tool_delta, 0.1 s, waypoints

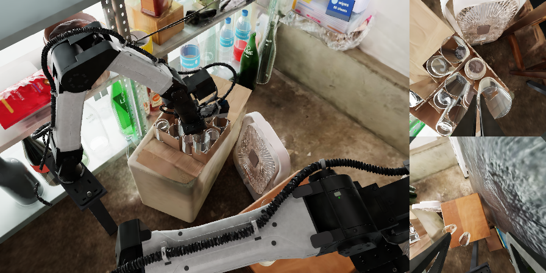R 274 550 174, 52 83 19, 33 1 -94, 94. L -13 849 592, 28 96 7, 24 0 -97, 5. Camera 960, 0 83 56, 100 0 0

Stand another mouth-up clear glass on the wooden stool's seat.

R500500500500500500500 L529512432500504503495
